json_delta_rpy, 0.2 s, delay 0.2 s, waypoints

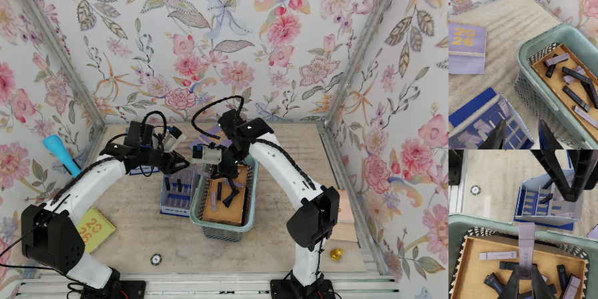R 297 -23 238, -3 54 -84, 100 1 -2, 12. L 365 83 217, 31 -71 -63, -76 -58 29, 34. Camera -123 -61 884, 63 0 -78, 0 -100 -1

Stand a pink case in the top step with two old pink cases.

{"right": {"position": {"x": 66.1, "y": 33.7, "z": 24.0}, "rotation": {"roll": 24.0, "pitch": -0.3, "yaw": 3.7}, "grip": 0.07}, "left": {"position": {"x": -5.0, "y": 0.0, "z": 75.0}, "rotation": {"roll": -14.9, "pitch": -25.5, "yaw": -21.5}}}
